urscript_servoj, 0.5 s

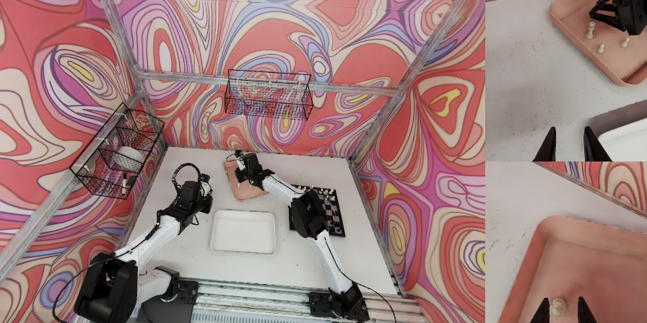R joints 37 146 121 -14 -1 0, 539 99 73, 62 47 -63, 60 -80 0, 23. L joints -14 69 36 -8 0 1, 336 218 134, 73 -19 -66, -25 -97 0, 22. Camera -93 53 882, 65 3 -76, 7 -100 3
servoj([0.6456, 2.5476, 2.1065, -0.2365, -0.0088, -0.0071]) # right
rq_move(190) # right
servoj([-0.2465, 1.2031, 0.6317, -0.1411, 0.0051, 0.0101]) # left
rq_move(192) # left

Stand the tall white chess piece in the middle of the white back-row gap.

servoj([0.6542, 2.5968, 2.0902, -0.1899, -0.0058, -0.0013]) # right
rq_move(188) # right
rq_move(191) # left
